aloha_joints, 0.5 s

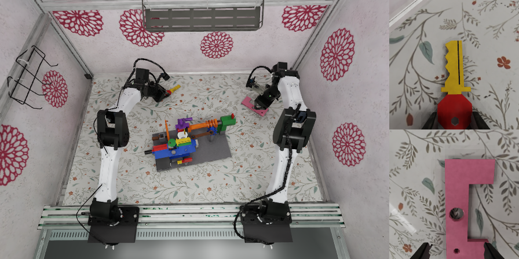R joints -9 142 127 -69 -14 -59, 507 -346 59, 15 21 -96, 77 -63 -2, 48. L joints -8 156 130 -29 29 33, 615 128 14, 43 -56 -71, -78 -62 1, 33. Camera -42 -35 905, 44 1 -90, -1 -100 -2
[-0.143, 2.715, 2.266, -0.506, 0.509, 0.579, 0.36, -0.165, 2.485, 2.219, -1.199, -0.239, -1.025, 0.52]

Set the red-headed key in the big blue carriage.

[-0.142, 2.705, 2.239, -0.476, 0.515, 0.574, 0.00, -0.165, 2.485, 2.219, -1.199, -0.239, -1.025, 0.53]
